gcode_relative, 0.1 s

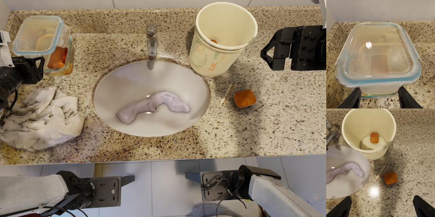R 265 -266 300, 58 -1 -81, -1 -100 1, 91. L 402 394 127, 89 -6 -46, -6 -100 1, 56. Camera 54 3 564, 35 -4 -94, -5 -100 2

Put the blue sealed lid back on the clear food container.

T1 G91 G1 X0.0 Y0.0 Z0.0 A0.0 B0.0 C0.0 S90.9
T2 G91 G1 X-0.2 Y-0.4 Z-1.1 A0.1 B0.4 C-0.1 S44.3
